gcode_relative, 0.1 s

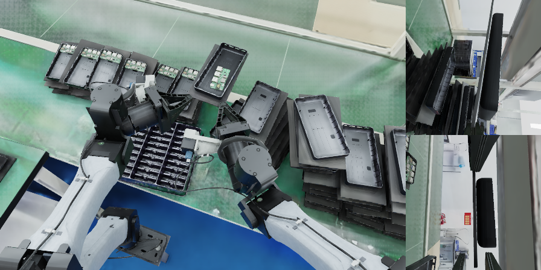R 312 76 274, 84 53 6, -8 1 100, 19. L 312 168 274, 77 -64 -7, 9 1 100, 1. Camera -32 6 758, 47 16 -87, 34 -94 0

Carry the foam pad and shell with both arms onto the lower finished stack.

T1 G91 G1 X1.4 Y0.7 Z-0.1 A0.0 B0.0 C0.0 S18.3
T2 G91 G1 X0.0 Y0.0 Z0.0 A0.0 B0.0 C0.0 S0.0
